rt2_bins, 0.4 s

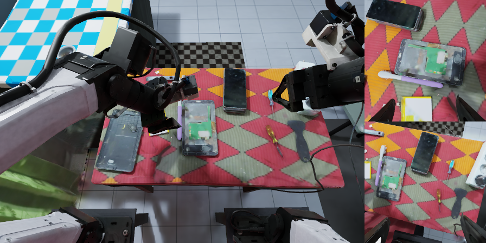R 256 -230 241, 41 14 -90, 21 -98 -5, 90. L 281 22 121, 15 -56 -82, -98 -17 -6, 77. Camera 52 -1 552, 42 0 -91, -1 -100 0

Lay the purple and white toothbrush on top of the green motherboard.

0 141 157 109 132 140 126 2 127 159 147 123 132 148 0
